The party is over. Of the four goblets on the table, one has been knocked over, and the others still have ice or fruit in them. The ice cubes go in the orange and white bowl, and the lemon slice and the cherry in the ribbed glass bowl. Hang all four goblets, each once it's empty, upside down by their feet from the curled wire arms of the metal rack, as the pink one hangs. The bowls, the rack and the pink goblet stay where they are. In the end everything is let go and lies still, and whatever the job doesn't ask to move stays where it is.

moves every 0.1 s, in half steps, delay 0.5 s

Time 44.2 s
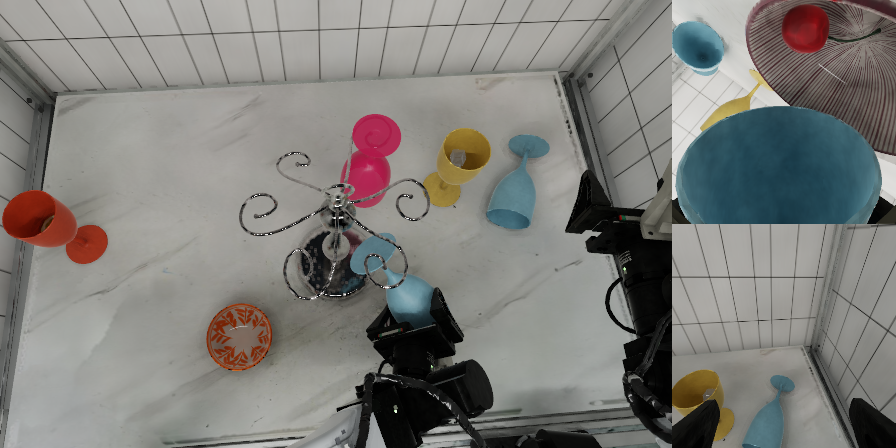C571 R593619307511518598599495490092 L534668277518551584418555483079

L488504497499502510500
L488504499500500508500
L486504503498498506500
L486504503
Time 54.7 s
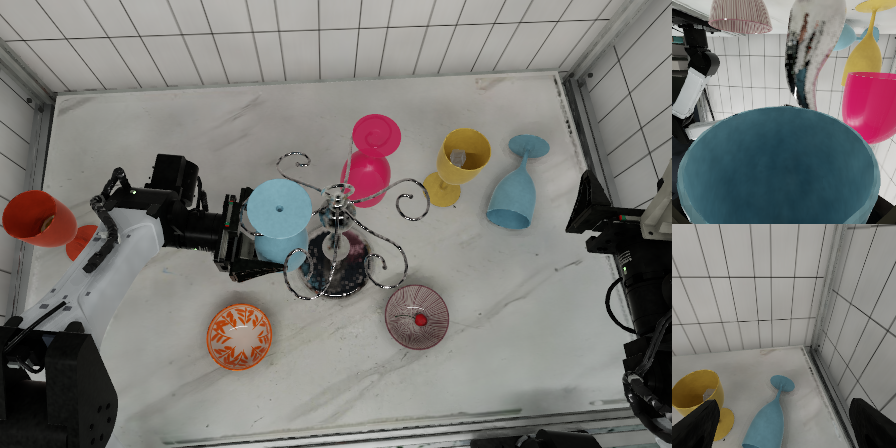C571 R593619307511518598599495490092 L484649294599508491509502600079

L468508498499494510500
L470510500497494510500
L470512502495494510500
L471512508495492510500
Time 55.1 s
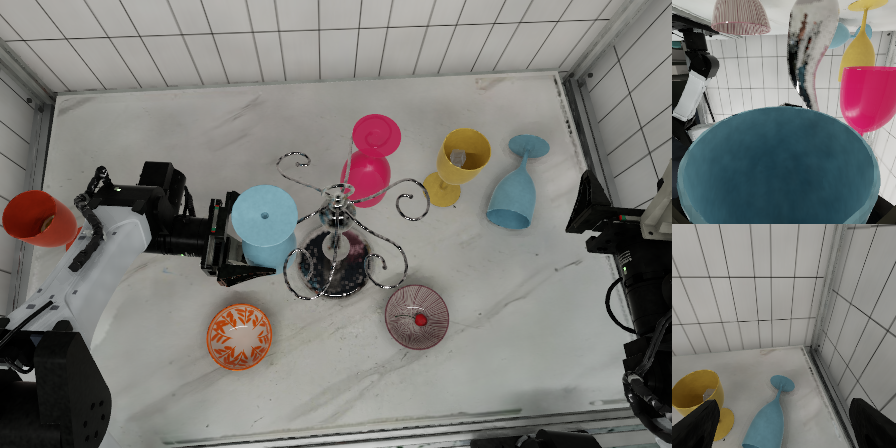C571 R593619307511518598599495490092 L480648293599509494506498600079

L473512514494492508500
L487512511494494502500
L498512506492498496500
L506512502491500491500
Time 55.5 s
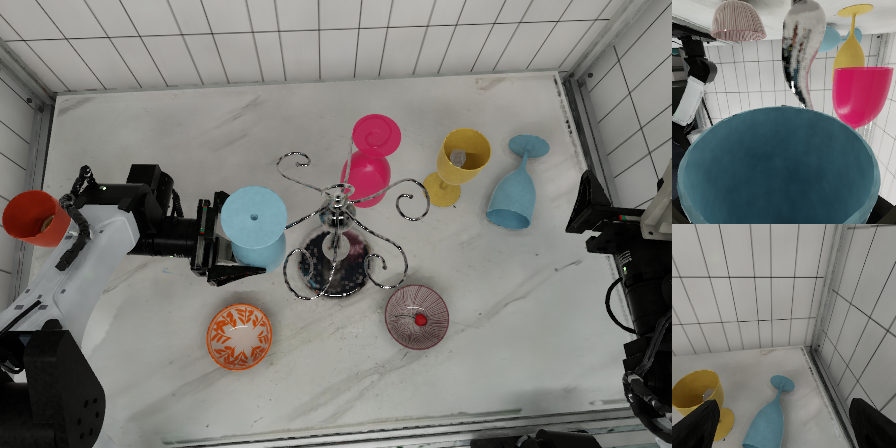C571 R593619307511518598599495490092 L476648293599512497504496600079

L506510498491500491500
L504508496493498492500
L506504492495498490500
L507508490495500490500
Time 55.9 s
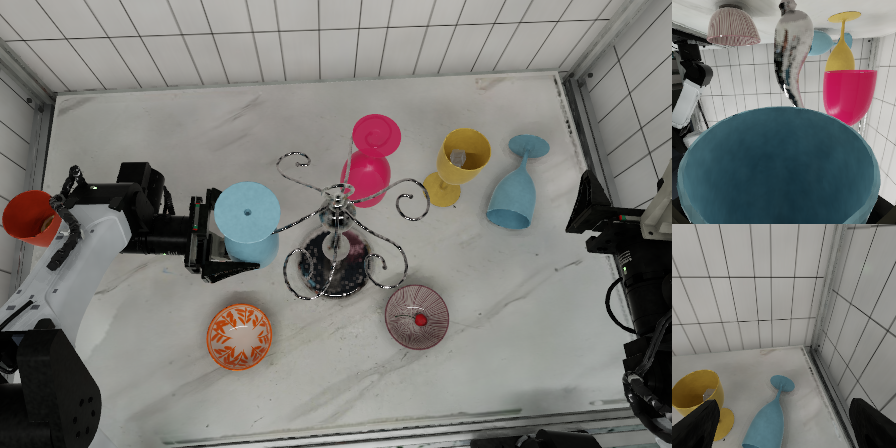C571 R593619307511518598599495490092 L474649295599513499501496600079

L505506490492500494500
L502502492492500496500
L500502494492500498500
L500502492492500498500
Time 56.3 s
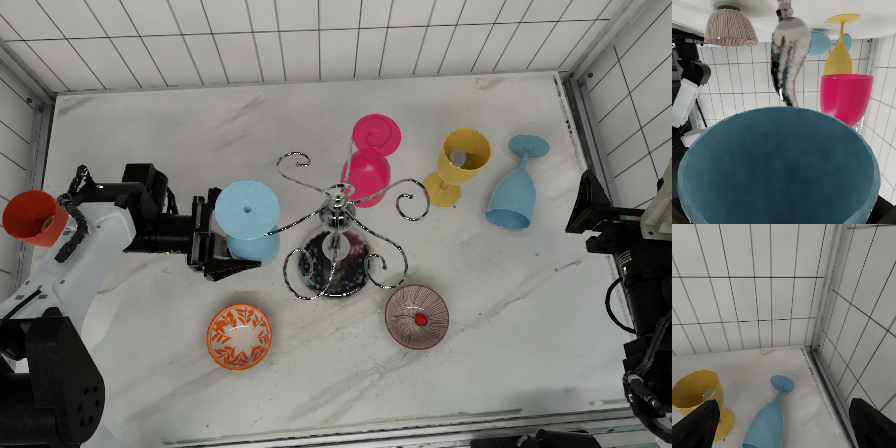C571 R593619307511518598599495490092 L474651296599511500501497600079

L500500494492498498500
L500498494492498498500
L500498494494498498500
L500496494
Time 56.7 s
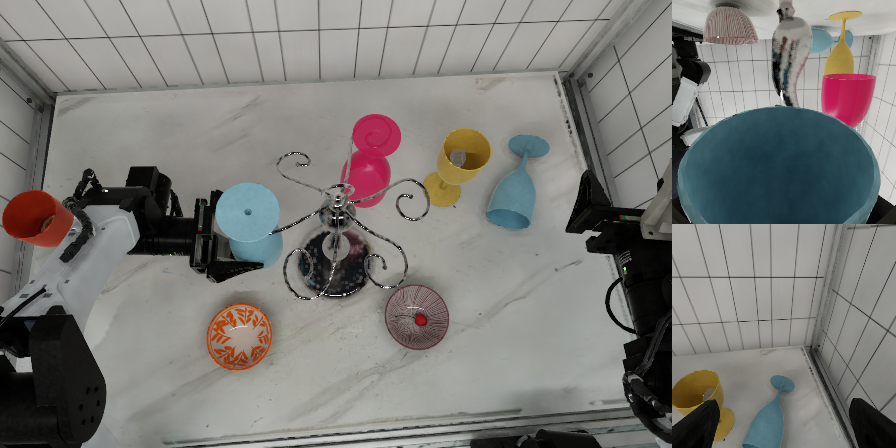C571 R593619307511518598599495490092 L474652296600509499501497600079

L500494496
L498494498
L498494498
L498494498
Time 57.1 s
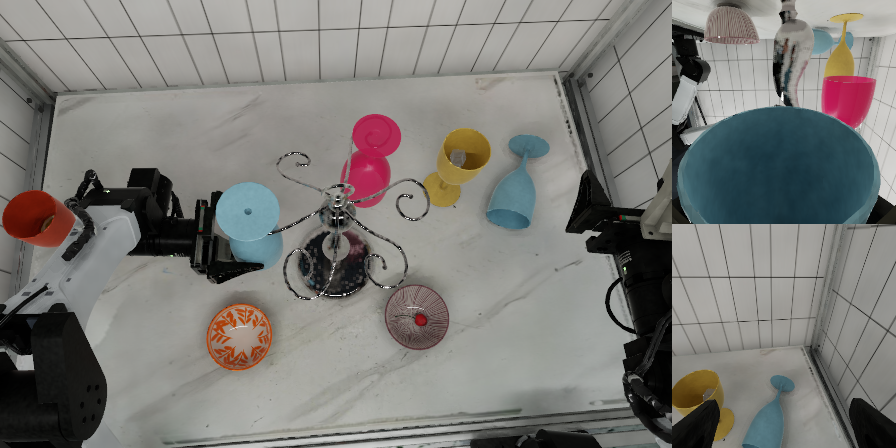C571 R593619307511518598599495490092 L474653296600508499501500600079

hold
hold
hold
hold
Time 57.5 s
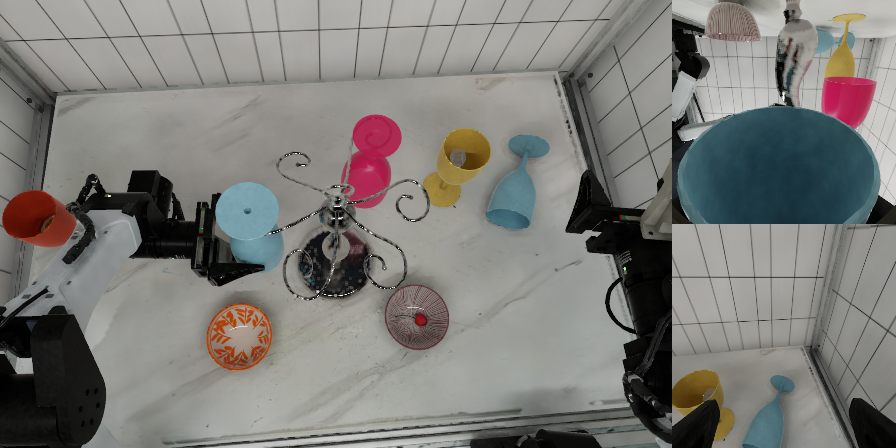C571 R593619307511518598599495490092 L475653295600507500500501600079

hold
hold
hold
hold
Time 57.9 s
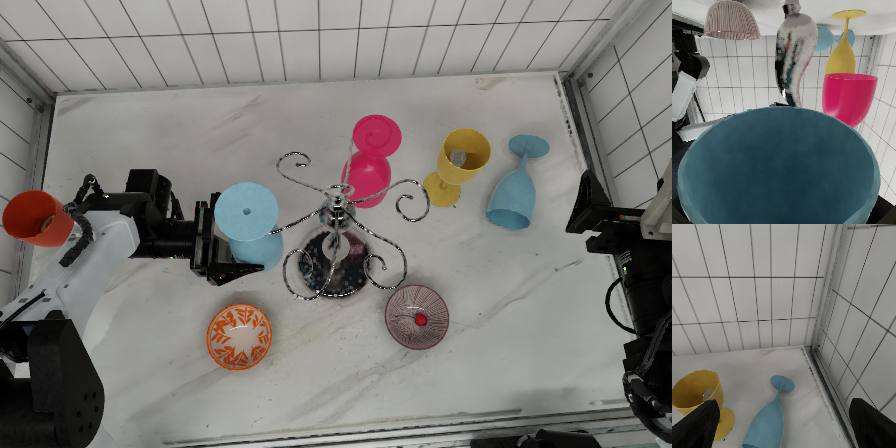C571 R593619307511518598599495490092 L475652295600507500500500600079

L500502500500502500514
L500502500498502500513
L500502502498500500509
L500506504
L500514504
L500514504
L484508501498496502500
L466500500502492504500
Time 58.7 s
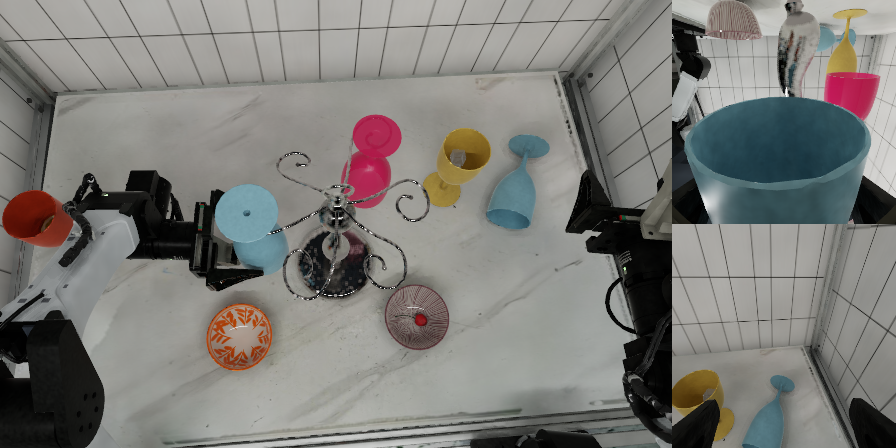C571 R593619307511518598599495490092 L475651294600507499501499600091

L452500495502488508500
L442504494499484510500
L437510486499484512500
L435506478503484514500
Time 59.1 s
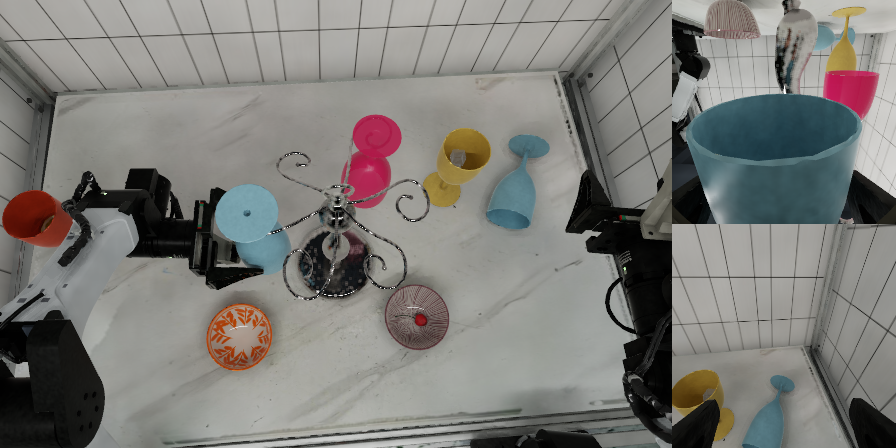C571 R593619307511518598599495490092 L475651295600507500501499600091

L428510468522492531500
L425518453535500548500
L434520460554518565500
L444522467563532576500
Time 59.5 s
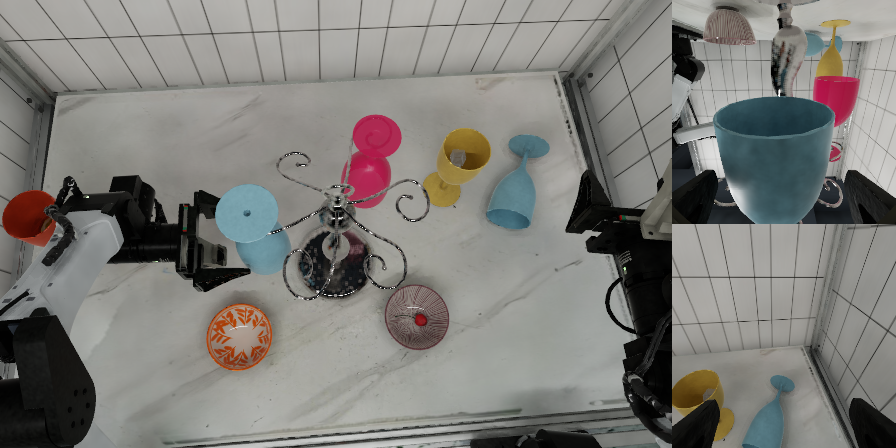C571 R593619307511518598599495490092 L468653295599510506494502600091

L458528473567546580500
L459530477567554580500
L455532481565560580500
L447534487563564580500
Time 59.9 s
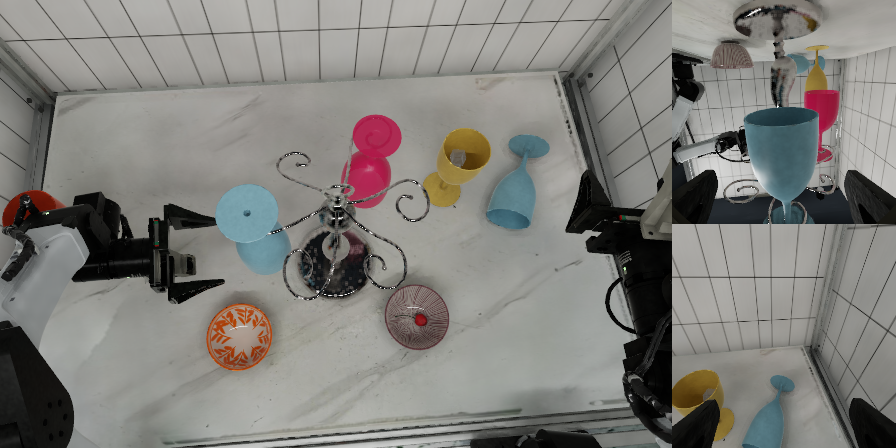C571 R593619307511518598599495490092 L457657292597523513489492599091

L442532494559570578500
L434528500559572578500
L429524510557576578500
L425520515555578578500
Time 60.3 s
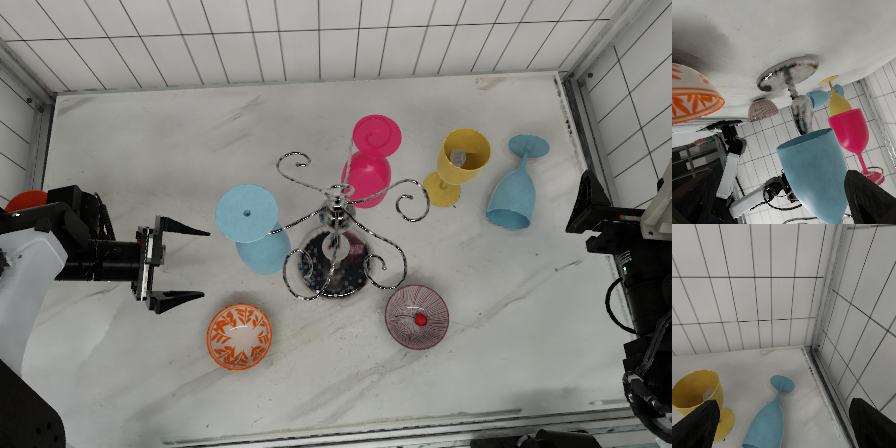C571 R593619307511518598599495490092 L450663288585552506515465592091

L422512525551582577500
L420506531547584577500
L418498537541584577500
L415494539537586576500
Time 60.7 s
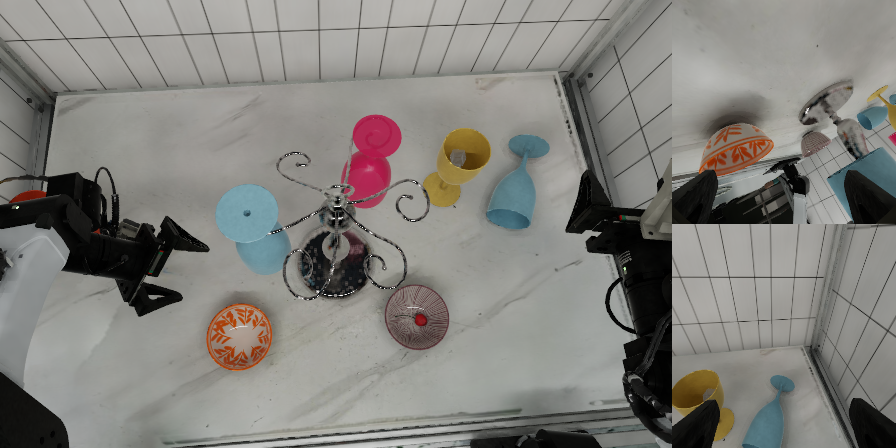C571 R593619307511518598599495490092 L443670286563578498556457571091

L413494539529586576500
L413496539523586576500
L416498537513588577500
L418504535505586576500
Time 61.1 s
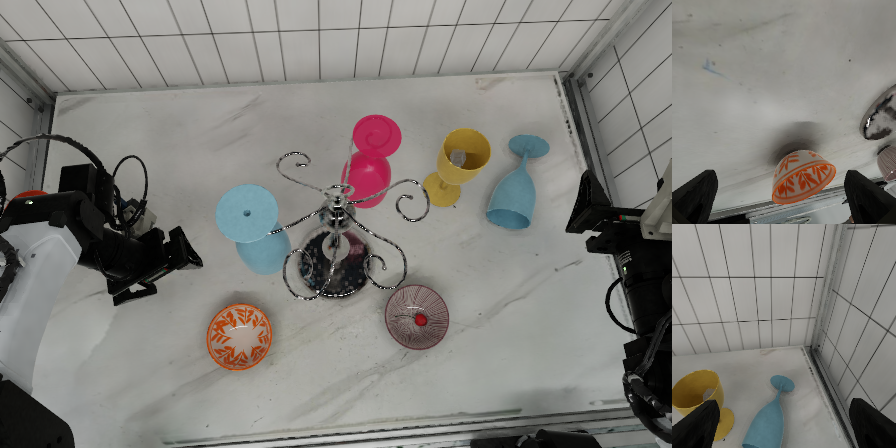C571 R593619307511518598599495490092 L434675287533594494589471535091

L420496537499586578500
L421488543495584580500
L425478550491580582500
L429470554489578583500
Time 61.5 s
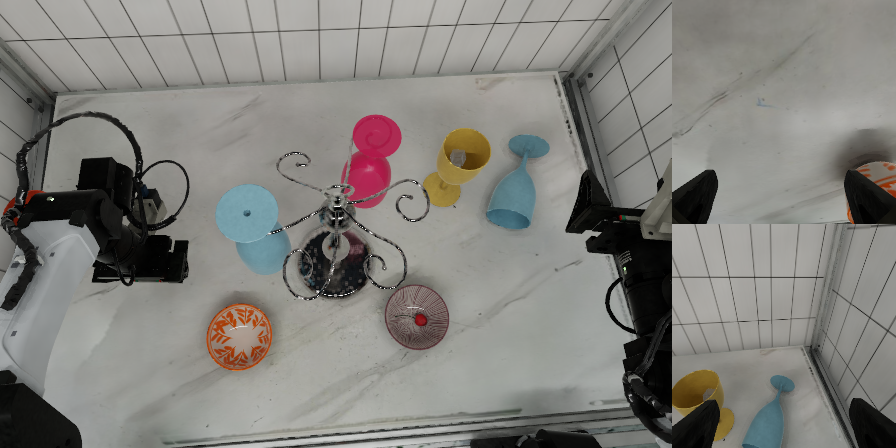C571 R593619307511518598599495490092 L425677290500600496600500492091

L433462552483574587500
L435456552479570589500
L437446550472564590500
L439438548470558592500
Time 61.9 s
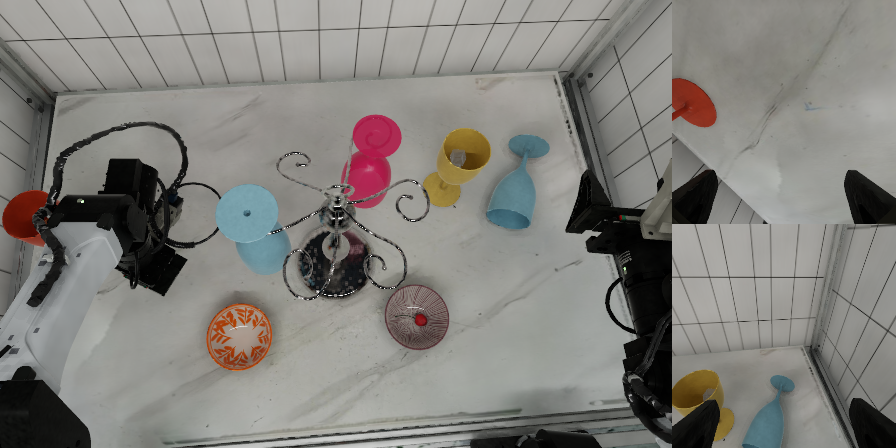C571 R593619307511518598599495490092 L416678293467594501583529452091

L443428545464548596500
L448422539460540598500
L454418531456530599500
L460414524452520599500
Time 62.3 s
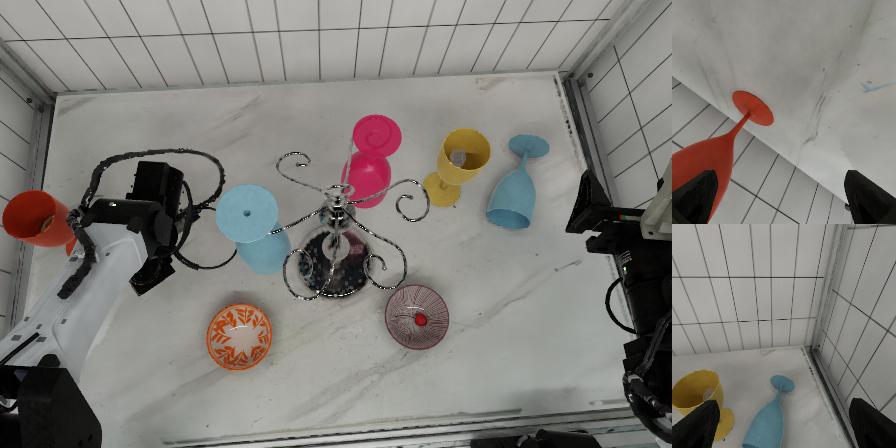C571 R593619307511518598599495490092 L409675299437577509544545423091

L471416514454510593500
L479420509457502586500
L490442503468498562500
L496460502479498543500
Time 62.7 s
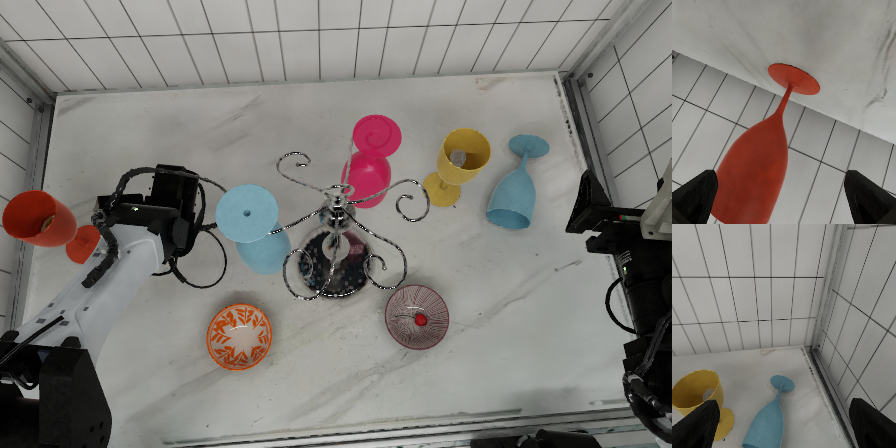C571 R593619307511518598599495490092 L402670304415550516504537407091

L500470502490498527500
L500474500499498520500
L502474500503496516500
L502474500507496512500
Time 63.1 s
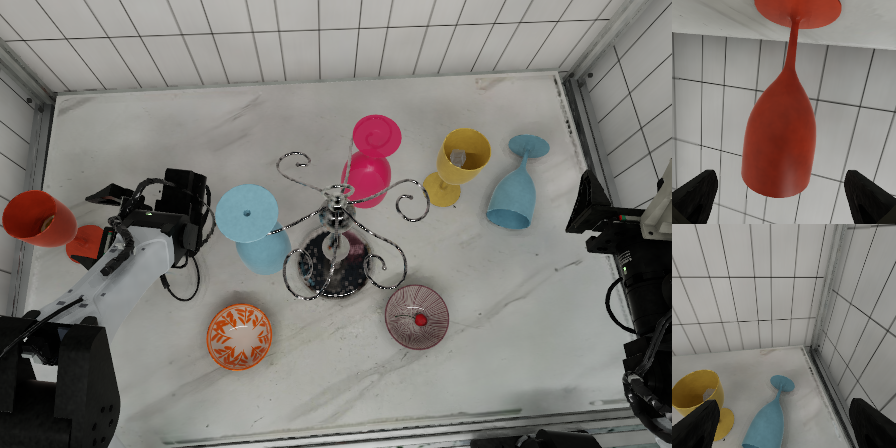C571 R593619307511518598599495490092 L398663306403519516486509401091

L502474500507496512500
L502474502507496512500
L502476502509498511500
L502482502508498506500
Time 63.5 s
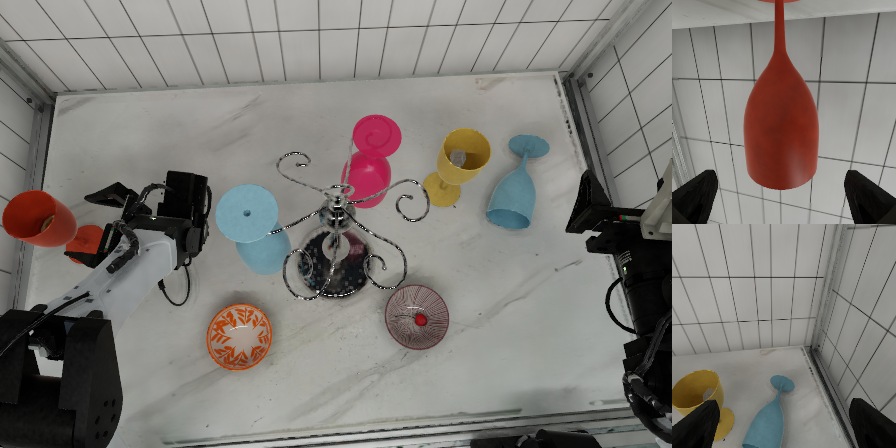C571 R593619307511518598599495490092 L397662306402511515485498401091

L500488500506500504500
L500494500
hold
hold
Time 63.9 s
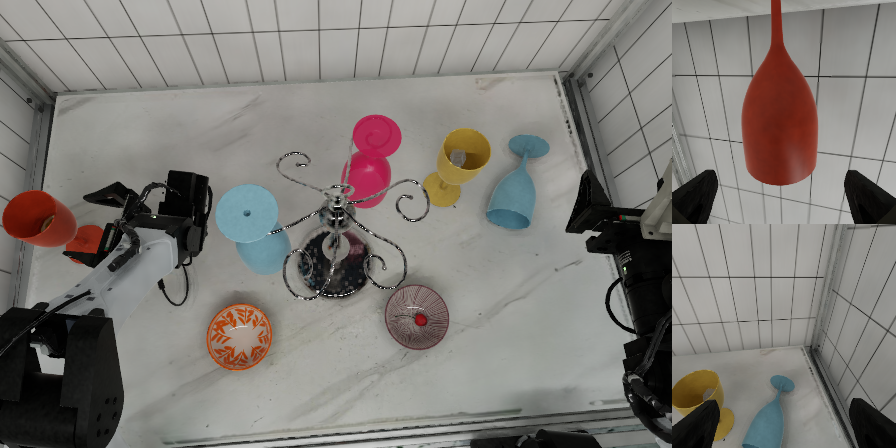C571 R593619307511518598599495490092 L397661306401508514486497401091

hold
L500494498
L500492500
L500492500
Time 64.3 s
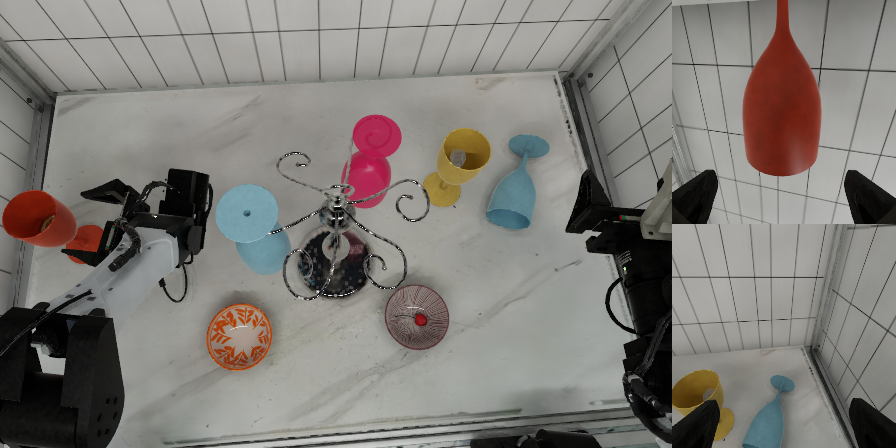C571 R593619307511518598599495490092 L397659307401505514486500401091

L500494500
hold
hold
L500504500
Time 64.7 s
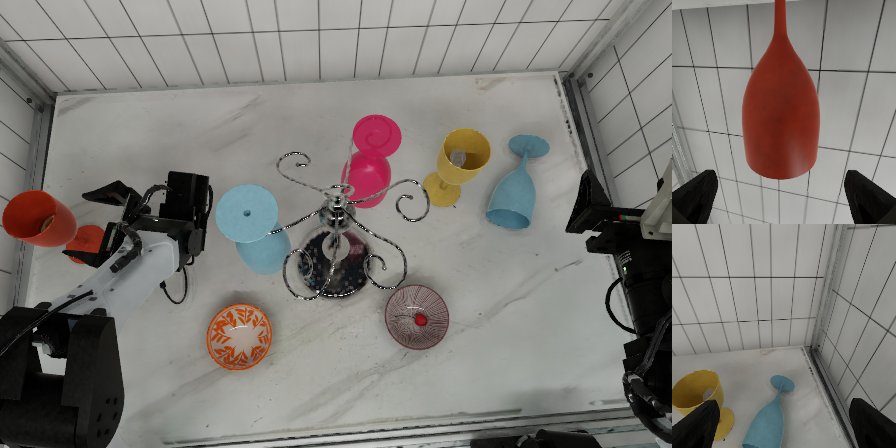C571 R593619307511518598599495490092 L397660306401504514486499401091

hold
L490502501498496498500
L480502505498494498500
L459500510498488498500
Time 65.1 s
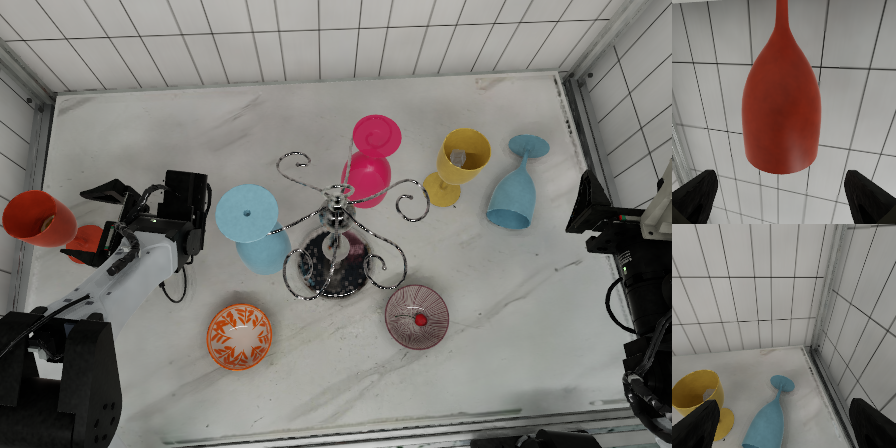C571 R593619307511518598599495490092 L397659306401504514486500401091

L441500514498484498500
L429508512498480496500
L429516510494482496500
L439520510492486496500
L447520507494488496500
L453520509494490496500
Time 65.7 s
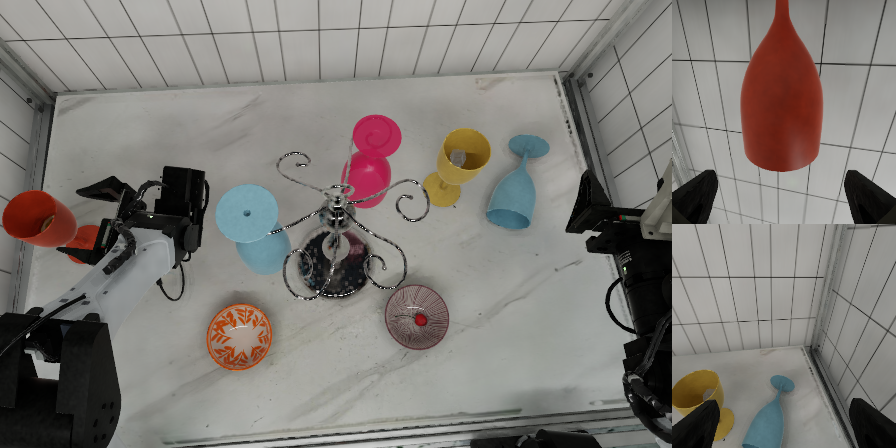C571 R593619307511518598599495490092 L396656307401504512488501401091

L459518512498490496500
L471520510498494496494
L481522509498496496494
L488524505496498496488
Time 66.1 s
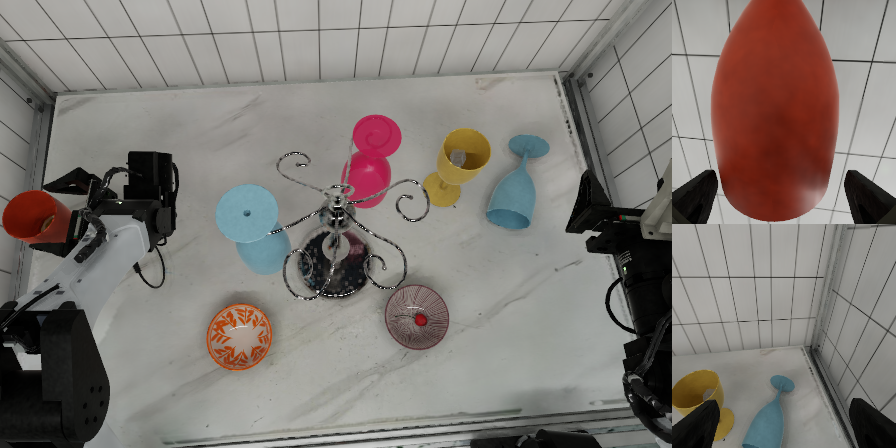C571 R593619307511518598599495490092 L386655307400505502498501400091

L490524505496498496488
L490524507496498496488
L488524507496498496488
L490524503498498496494
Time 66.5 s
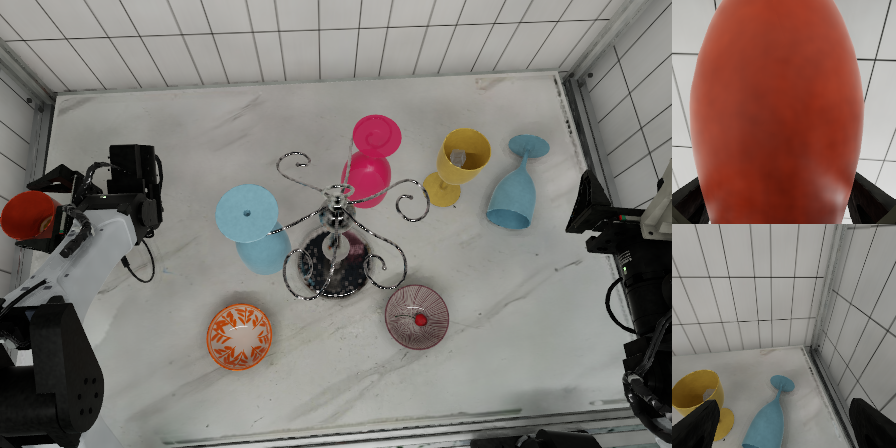C571 R593619307511518598599495490092 L381654308400505498502501400088

L492522500500500496494
L494514500496500496494
L494506498494500496504
L496484496492500496500
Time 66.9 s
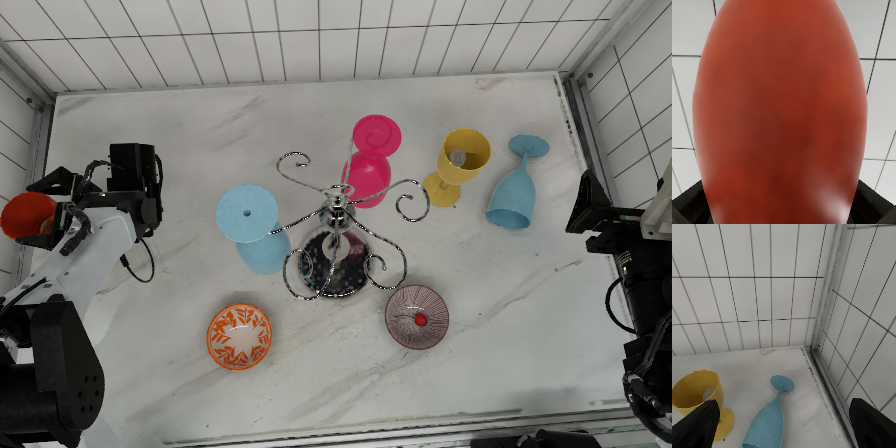C571 R593619307511518598599495490092 L381654308400505498502500400080

L496462498494500496500
L498454500498500496500
L500446500
L500452498
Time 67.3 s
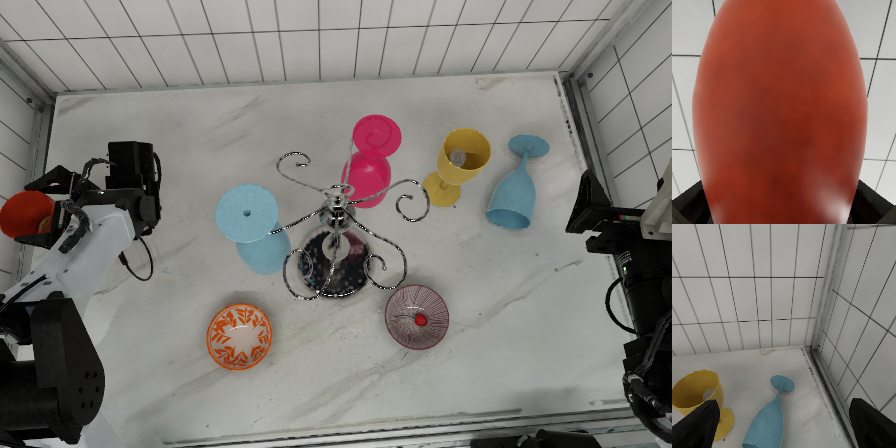C571 R593619307511518598599495490092 L380654308400505497503500400080

L500458494
L500464494504500504500
L500462494506500504500
L500462494506500506500
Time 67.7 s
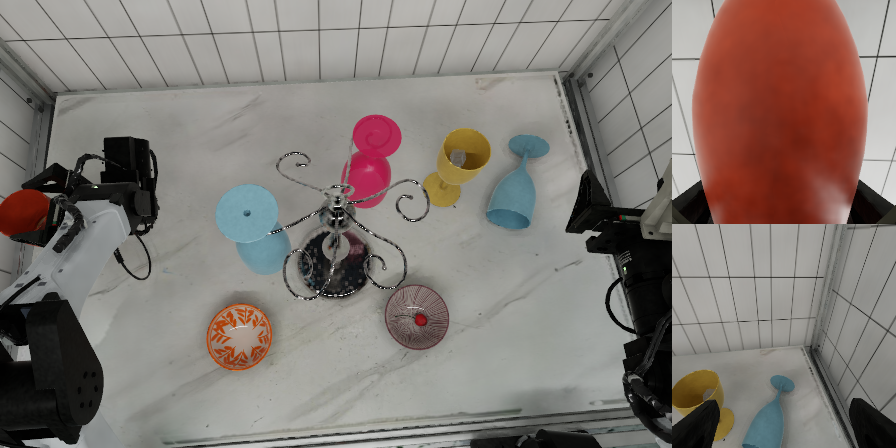C571 R593619307511518598599495490092 L379653309400508497502498400080

L500462492506498506500
L500462492506498506500
L500470496506498504500
L500480496
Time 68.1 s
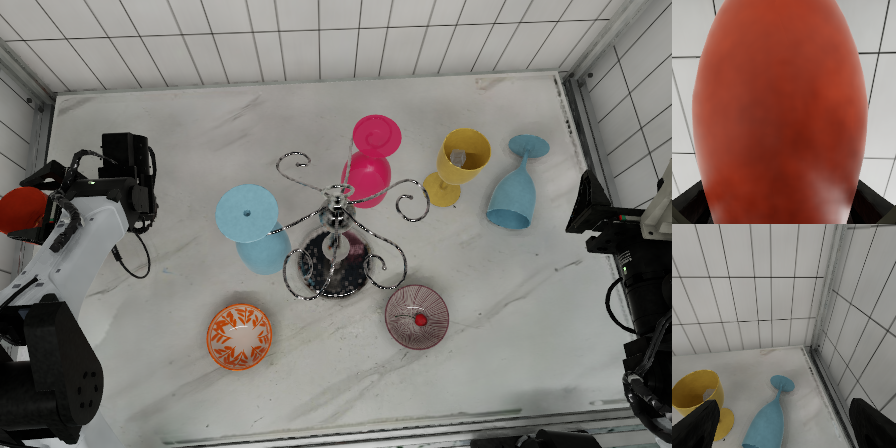C571 R593619307511518598599495490092 L379652309400509498502497400080

L500486498
L500490500
L500492500
L500496500
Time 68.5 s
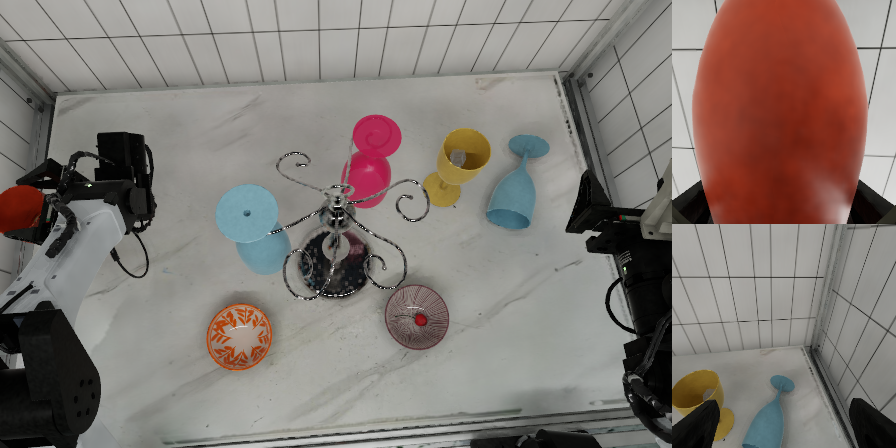C571 R593619307511518598599495490092 L379650309400509498502499400080

hold
hold
hold
L500524500496500500500
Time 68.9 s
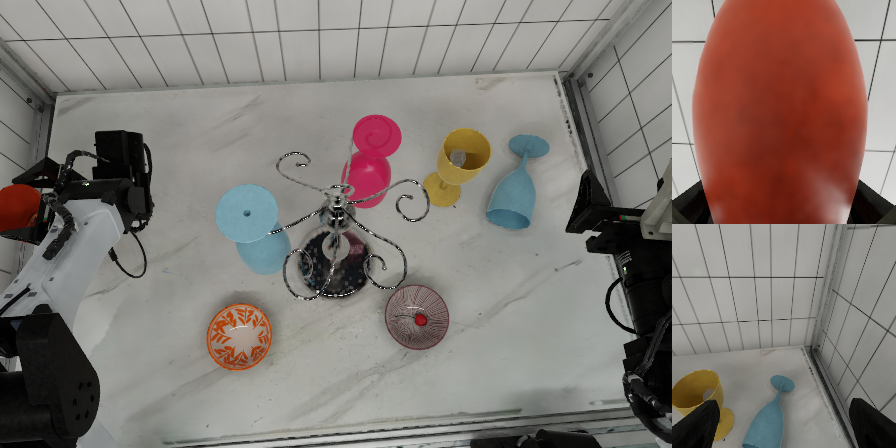C571 R593619307511518598599495490092 L379648309400508498502499400080

L500546500
L500556500
L500564500492500500500
L500568498490500499500
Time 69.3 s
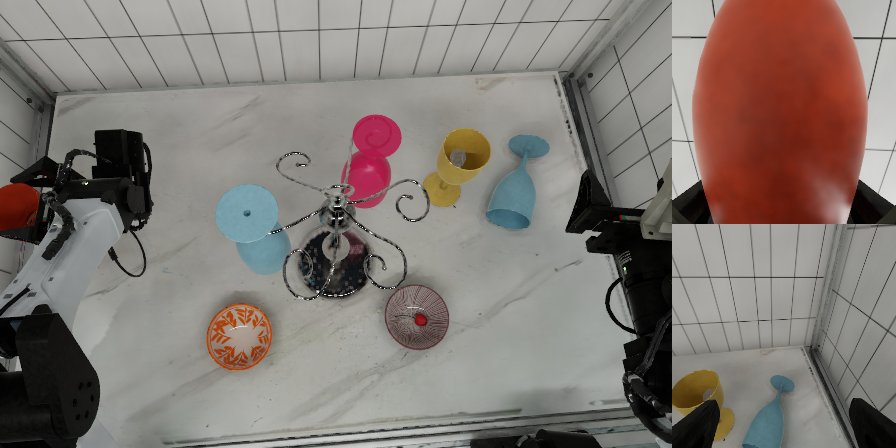C571 R593619307511518598599495490092 L379647308400507497503500400080

L502570498488500499500
L500546498492500500500
L500520502496500500500
L500514502496500500514
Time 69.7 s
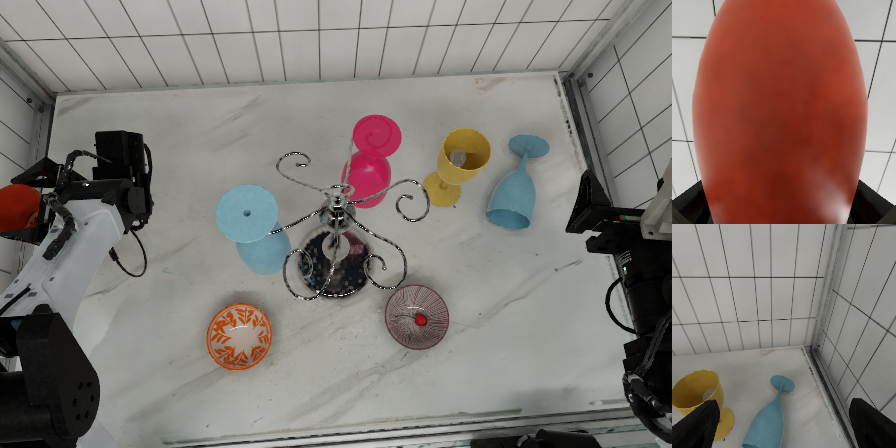C571 R593619307511518598599495490092 L379648308400507497503501400080

L500516500496500500512
L500516502496500500509
L502518502
L500518502
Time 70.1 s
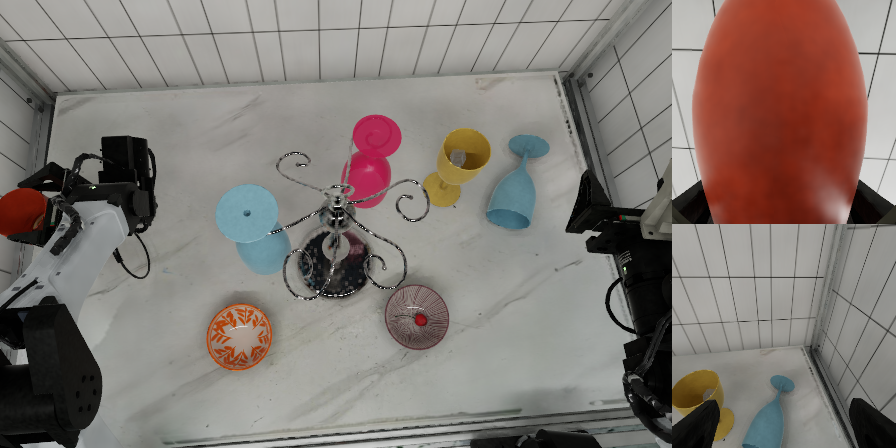C571 R593619307511518598599495490092 L379652308400507497503501400080

L502520502
L498540502494502496500
L496554500492502494500
L494566498491502491500
